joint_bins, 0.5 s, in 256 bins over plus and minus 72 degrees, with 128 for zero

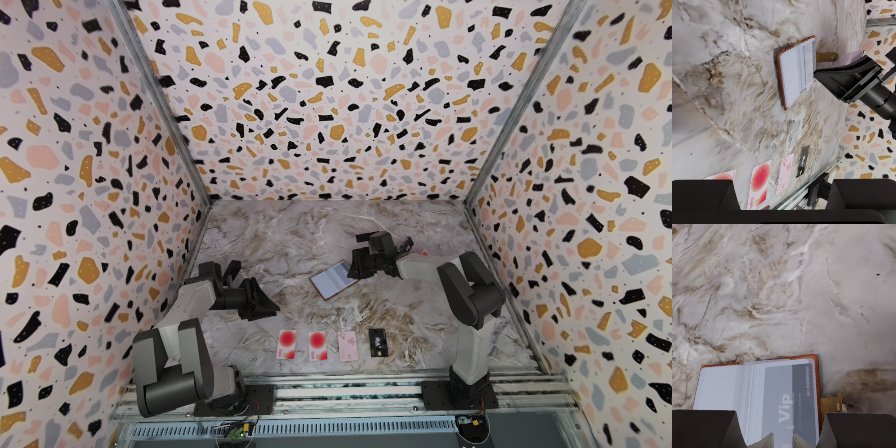R joints 27 113 64 3 -23 13, 370 -30 23, 39 64 -66, 50 -75 -43, 16. L joints 16 78 41 -48 56 -8, 201 209 114, 27 -79 -56, 20 -52 83, 22. Camera -133 61 883, 66 -4 -75, -3 -100 3

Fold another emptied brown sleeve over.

128 126 127 129 120 136 53 128 128 128 128 128 128 77
